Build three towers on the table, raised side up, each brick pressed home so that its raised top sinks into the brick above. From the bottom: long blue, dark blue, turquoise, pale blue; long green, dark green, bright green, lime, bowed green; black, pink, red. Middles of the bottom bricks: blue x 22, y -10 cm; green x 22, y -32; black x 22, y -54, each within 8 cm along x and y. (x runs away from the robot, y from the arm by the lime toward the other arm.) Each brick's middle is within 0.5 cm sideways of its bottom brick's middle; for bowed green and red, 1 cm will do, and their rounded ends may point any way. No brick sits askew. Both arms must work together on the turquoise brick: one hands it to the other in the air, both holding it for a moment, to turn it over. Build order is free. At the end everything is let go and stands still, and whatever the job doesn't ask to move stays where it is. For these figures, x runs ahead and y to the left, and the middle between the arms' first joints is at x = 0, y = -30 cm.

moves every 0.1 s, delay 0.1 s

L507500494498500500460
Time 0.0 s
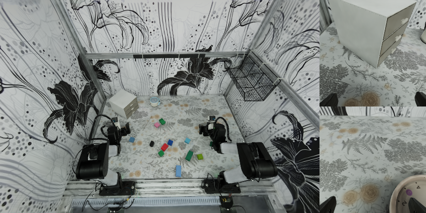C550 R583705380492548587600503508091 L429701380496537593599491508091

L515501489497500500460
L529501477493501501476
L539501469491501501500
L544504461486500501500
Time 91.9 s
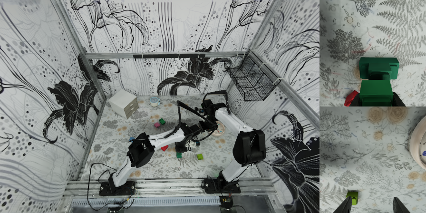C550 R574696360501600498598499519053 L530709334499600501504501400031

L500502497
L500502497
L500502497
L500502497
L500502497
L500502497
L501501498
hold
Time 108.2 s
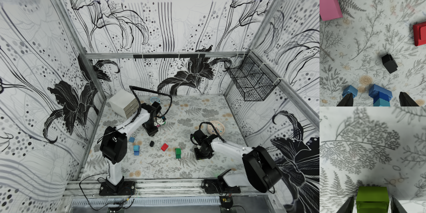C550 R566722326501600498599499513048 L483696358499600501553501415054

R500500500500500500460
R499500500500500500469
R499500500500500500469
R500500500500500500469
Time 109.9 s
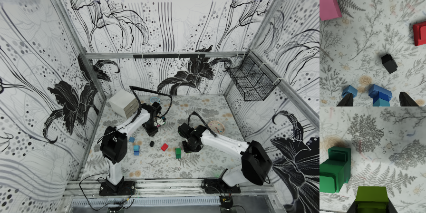C550 R539704332498600502599502511031 L483697358499600500553501415054

R464490498497511497490
R481503496497508497490
R494512495497506497490
R501509496498504498490
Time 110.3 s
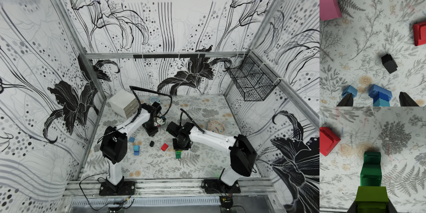C550 R530703333499600500600501505031 L483697358499600500553501415054

R501506497499503499490
R501505496
R502505496
R502504496
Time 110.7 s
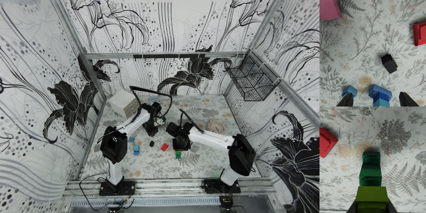C550 R530703333500600500600500502031 L483697358499600500553501415054

R502504496
R502504496
R502504496
R502504496
R502503496
R502503496
R501503497
R501502497
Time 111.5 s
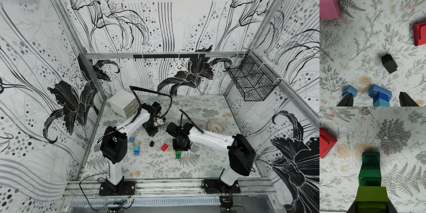C550 R530704332500600500600500502031 L483697358499600500553501415054

R501502497
R501502497
R500502497
R500502497
R500502497
R501502498
R501502498
R501502498
R500502498
R500502499
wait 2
R499502500
R498503501
R497505501
R496505502
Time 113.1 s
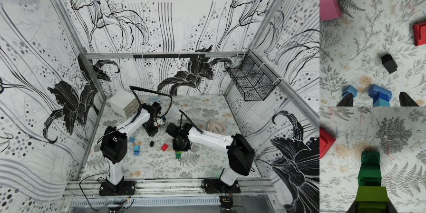C550 R530705332501600499600499501031 L483697358499600500553501415054

R496505501
R497506501
R498506500
R499507500
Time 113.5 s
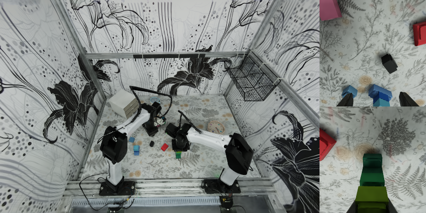C550 R529707333501600499600499502031 L483697358499600500553501415054

R500506500
R499505500
R501507498
R502508498499500498490
R504510497498500498490
R505513496497500497490
R505513496497500497490
R505512496497500497490
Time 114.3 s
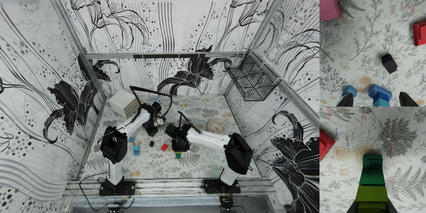C550 R529708332501600499600499502031 L483697358499600500553501415054

R504510496498500497490
R504509496498500497490
R504509496498500497490
R504509496498500497490
R504509496498500497490
R504509496498500497490
R508513495497500495490
R511518493496500494490
R513520492495500492490
R515523492495500491490
R515523492495500491490
R514523492495500492490
R515523492495500492490
R515523492495500491490
R515523491495500491490
R515523491495500491490
R515523491495500491490
R515523491495500491490
R506506499500500497523 L500503498500504500494
R496490507504500503523 L500506495500508500494
R499487503502500501521 L501510492500517500500
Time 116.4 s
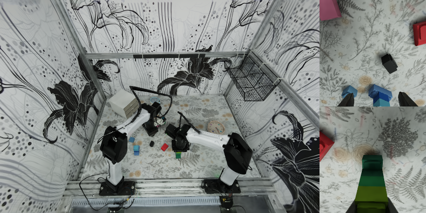C550 R529709333501600499600499502052 L483698357498600500552500414049

R501483500500500500500 L502509491501524499500
R513471500500503500500 L503508491502533498500
R524462500500506500500 L504506491503539497500
R534462500500510501500 L505504492504543496500
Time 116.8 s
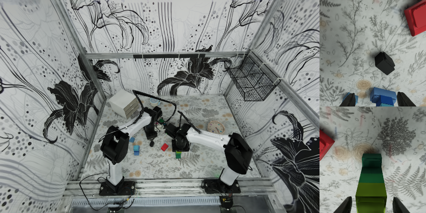C550 R530706332501600498600499501053 L482704353496600496532497405049

R540466502501513501500 L505503493504544495500
R535477501500511500500 L505504494504542495500
R529487497499507499500 L505505495504540496500
R520494495498504498500 L505505496504535496500
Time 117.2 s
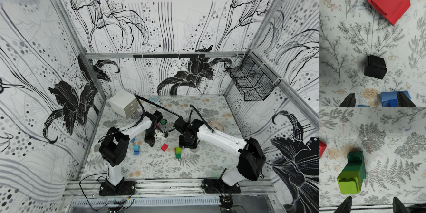C550 R540697334499600500599501490053 L483709349497600496492496400049

R513496496 L505505498504530496500
R508495497 L504506500504520496500
R506495498 L504506502504512496500
R506495498 L504501503504507496500
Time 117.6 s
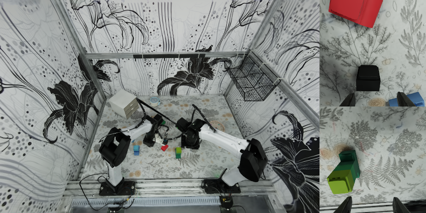C550 R542697333501600499599499488053 L483714347497600496467496406049

R506495498 L504496504504504497500
R506495498 L504493504503502497500
R506495499 L503493502503502498500
R505495499 L502493502502501498500
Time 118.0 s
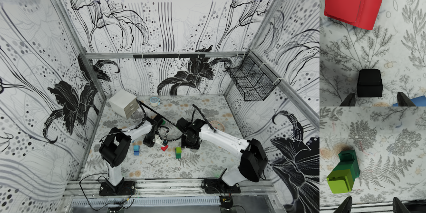C550 R543696333500600499599499488053 L483715347498600498464497407049

R503497499 L502493501502501498500
R502498499 L502493501502501498500
R502498500 L502493501502501498500
R501498500 L501493501
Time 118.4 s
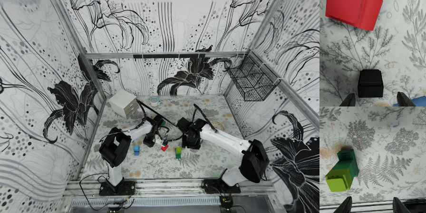C550 R543696333501600498599499487053 L484715347498600498463498407049

R501498500 L501493501
R501498500 L501493501
R501498500 L501493500
R501498500 L501493500
R501498500 L501493500
L501493500
L501492500
L501493501
L501494501
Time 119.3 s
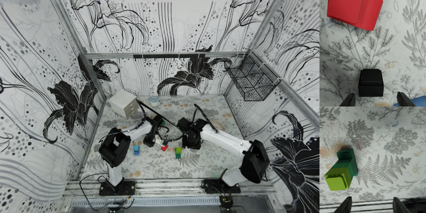C550 R544696333501600498599499487053 L484715347499600499463499407049

L501496500
L501497500
L501496500
L501496500
L501497500
L501497500
L501496500
L500497501498501492500
L500496503494501484500
L501497504491501477500
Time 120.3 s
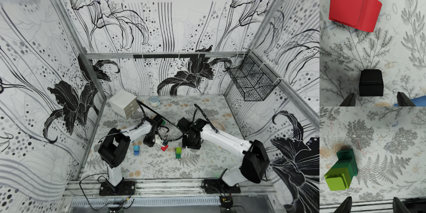C550 R544696333501600498599499487053 L484715347504600497462499408049

L501497507490501473500
L505500503492503476500
L509502500494504480500
L510506498496504487500
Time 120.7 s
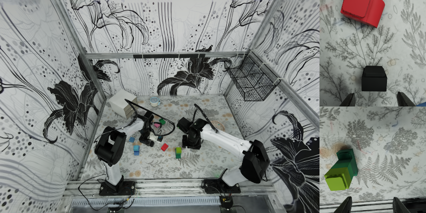C550 R544696333501600498599499487053 L482715349524596489464499407049

L509509499497503491500
L506511499498502495500
L503514499498501497500
L502514499498500498500
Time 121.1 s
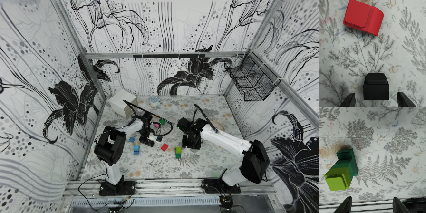C550 R544696333501600498599499487053 L484716349530595488461501408049

L502512500498500498500
L502509500
L502507499
L501506499497500499500
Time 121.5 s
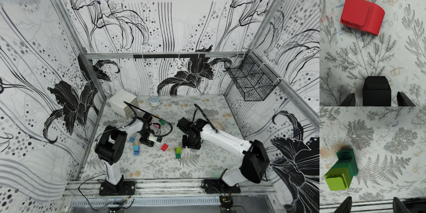C550 R544696333501600498599499487053 L484718349530595489461502408049

L501506498497500499500
L501505498497499499500
L501504498497499499500
L501504499497499499500
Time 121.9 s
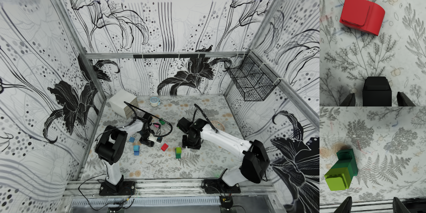C550 R544695333501600499599499487053 L484719349530595488460501408049

L500504499497499499500
L500504499497499499500
L501504498497499499500
L501504498497500499500
L501504498497500499500
L501504498497499499500
L501504498497499499500
L501504498497499499500
L500504499497499499500
L501504498497499499500
L501504498
L501503499
L500503499
L500503499
L500503499
L500503499
L500503499
L500503499
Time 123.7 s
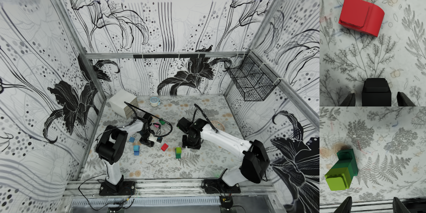C550 R544695333501600499599499487053 L484719349531594487460500408049

hold
hold
hold
hold
R496498504500499505507 L500500501500500500460
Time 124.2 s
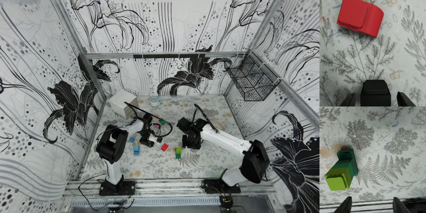C550 R544695333501600499599499487053 L484720348531594487461500408049

R492496507501499510507 L500500501500500500460
R485493512502497520500 L500500501500500500470
R479490515502495528500 L500500500500500500470
R475489515503493537500 L500500500500500500470
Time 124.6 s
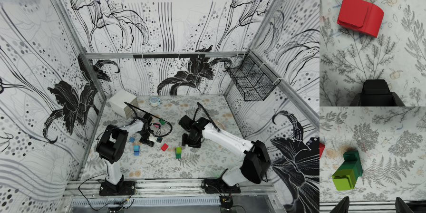C550 R542693337487599500598513487059 L484720348531594486461500408030

R472492514503491543500
R467492512503490547500 L500490501
R462489514504488550500 L501480500
R458485515506488550500 L513464499499495493490
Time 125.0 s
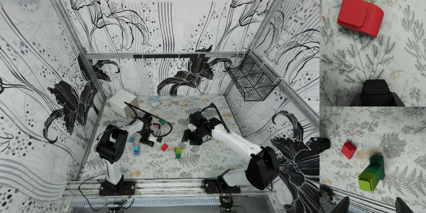C550 R538692341450587500586550488059 L484719348531594485461499408030

R458483515507488549500 L525450498498489486490
R459484512507490541500 L541443495497481475490
R462487511506491534500 L551441493496475468490
R466492507505493523500 L555446493495474465490
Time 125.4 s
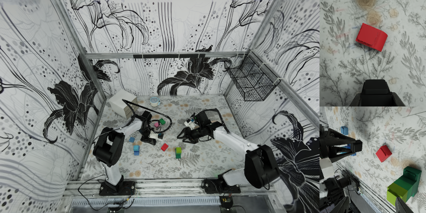C550 R529690345421562499562579496059 L492707348548587490476502403030

R471496504503495515500 L555453492493475466490
R479498501502496509500 L552459498495479471490
R485500497500497507500 L549462504498483475490
R491501496499498505500 L542469507501489482490
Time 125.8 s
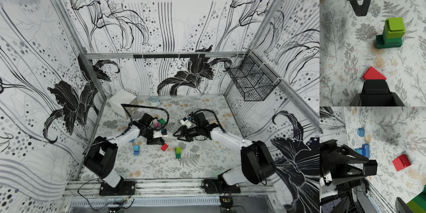C550 R524689348416554499554584499059 L504700344568573495496498400030

R493502495499498504500 L536475509503493488490
R494503494499497503500 L524480508504496492490
R494504493498497503500 L515484507504497494490
R494504493498497503500 L509487508504498495490
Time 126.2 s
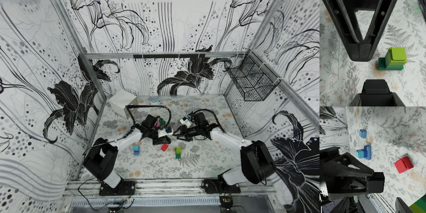C550 R523689349415553500553585499059 L512696344575566499502496400030

R494504493498497503500 L507488507505499496490
R494504493498497503500 L506489506505499497490
R494504493498497503500 L506489506505500497490
R494504493499497503500 L506489505505500497490
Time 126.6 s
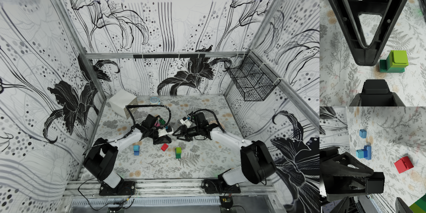C550 R523689348415553500553585499059 L513695344576565500504495400030

R495503494499497502500 L506490505505500497490
R497502496 L506489505505500497490
R498500498 L506489506505500497490
R498500498 L506490505505500497490
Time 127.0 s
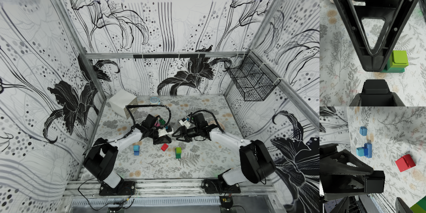C550 R522689347414552498552586499059 L513695344576565500504495400030

R498500498 L506490505505500497490
R498500498 L506489505505500497490
R498500498 L506490505505500497490
R498500498 L506490505505500497490
R499500498 L506490505505500497490
R499501499 L506490505505500497490
L506490505505500497490
L505491504505500498490
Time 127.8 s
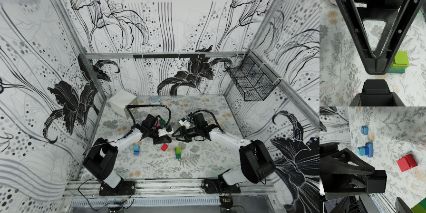C550 R522689347414551498551586500059 L513695345576565500504496400030

L504492503504500498490
L502493503503500499490
L501494503
L500494503
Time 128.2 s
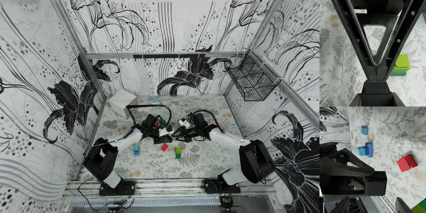C550 R522689347414551497551586500059 L514694345577564501504497400030

L500494502
L500494502
L500494503
R498501501 L500494503
R496503501500499500500 L500494502
R492506501 L500494502
R488507502 L500494503
R486506502 L500494503
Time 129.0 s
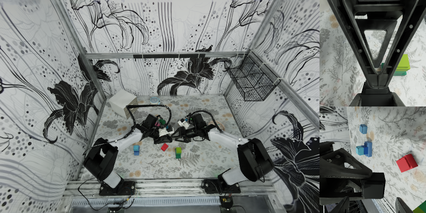C550 R520691346414551496551586500059 L514694345577564501504497400030

R486506503 L500494502
R489506505 L500494502
R492505507 L500494503
R495504507501503499500 L500494503
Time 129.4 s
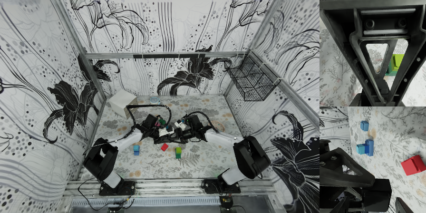C550 R515693345414550493550587501059 L514694345577564501504497400030

R497503507501503499500 L500494502
R499503506501503498500 L500494503
R500502505501503498500 L500494503
R501502505500503498500 L500494502
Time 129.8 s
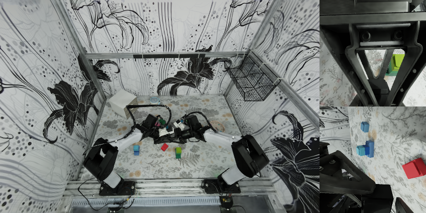C550 R514694346414550494550587501059 L514694345577564501504497400030

R501502505500503498500 L500494503
R501502505500503498500 L500494502
R501501505501503498500 L500494503
R501501505501502498500 L500494502
R501501505 L500494503
R501501505 L500494503
R501501505 L500494502
R501501505 L500494503
R501500505 L500494503
R501499504 L500494502
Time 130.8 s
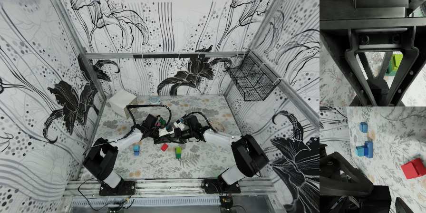C550 R514694346414551494551586500059 L514694345577564501504497400030

R501499503 L500494502
R501499503 L500494503
R501499503 L500494503
R501499503 L500494503
R501499503 L500494503
R500498503 L500494502
R500498503 L500494502
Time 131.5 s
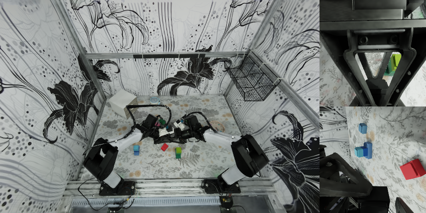C550 R514695346414551495551586500059 L514694345577564501504497400030

R500498502 L500494502
R500498502 L500494502
R500498502 L500494502
R500498502 L500495502
R500498502 L500497502
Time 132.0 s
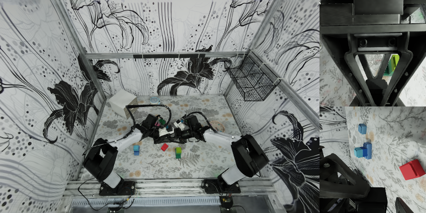C550 R514695346414551495551586500059 L514693345577564502504498400030

R500498502
R500498502
R500498502
hold
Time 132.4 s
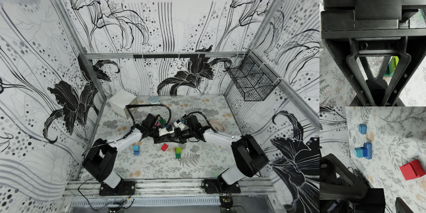C550 R514694347414551495551586501059 L514693346577563502504499400030

hold
R500500500500500500460
R500500500500500500460
R500500500500500500460
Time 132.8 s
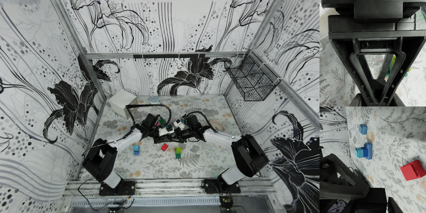C550 R514694347414551495551586501031 L514693346577564502504499400031

R501501500500501500469
R501501500500501500469
R501501500500501500469
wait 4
L500500500500500500518
L500500500500500500518
